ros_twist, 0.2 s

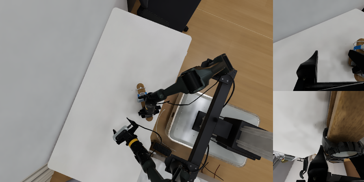R 233 95 72, -17 40 -90, -77 -62 -13, 64. L 368 205 199, 68 -29 -67, -44 -90 -6, 92. Camera 343 37 1107, 2 -5 -100, -92 -38 0

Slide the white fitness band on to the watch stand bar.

right_twist: {linear: {x: 0.000, y: -0.001, z: -0.005}, angular: {x: -0.03, y: -0.01, z: -0.01}}
right_gripper: {position: 0.089}
left_twist: {linear: {x: 0.000, y: 0.000, z: 0.000}, angular: {x: 0.00, y: 0.00, z: 0.00}}
left_gripper: {position: 0.093}
